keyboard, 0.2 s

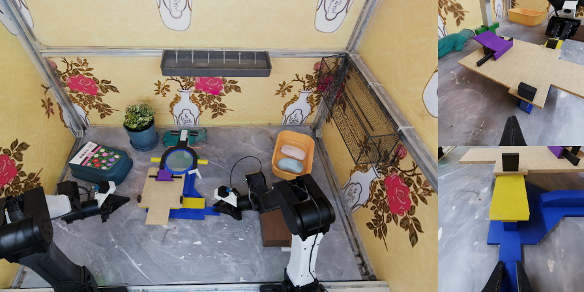R 3 867 428, -89 45 4, 5 0 100, 14. L -327 822 435, 84 31 44, 46 -1 -89, 0. Camera 902, 1 76 65, 100 -1 0

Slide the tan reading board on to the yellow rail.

R> x9 L> d8 r1 w2
